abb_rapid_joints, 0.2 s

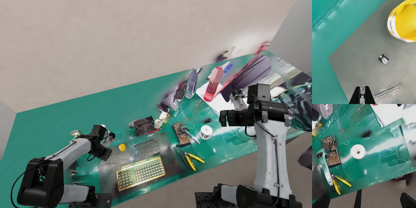R joints -13 76 98 -84 -7 -12, 273 -353 317, 48 0 -87, 1 -100 0, 95. L joints -6 80 39 -42 3 19, 224 279 32, 11 -5 -99, -43 -90 0, 9. Camera -103 -30 876, 65 2 -76, 0 -100 -2
T_ROB_R: MoveAbsJ [-13.0,75.9,97.8,-83.6,-6.6,-12.2], vmax, fine, tool0;
T_ROB_R: g_MoveTo 94.6;
T_ROB_L: MoveAbsJ [-6.1,80.1,38.7,-42.2,2.6,18.9], vmax, fine, tool0;
T_ROB_L: g_MoveTo 8.5;

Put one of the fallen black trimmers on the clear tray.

T_ROB_L: MoveAbsJ [-6.0,77.1,41.4,-46.0,2.8,19.0], vmax, fine, tool0;
T_ROB_L: g_MoveTo 4.1;
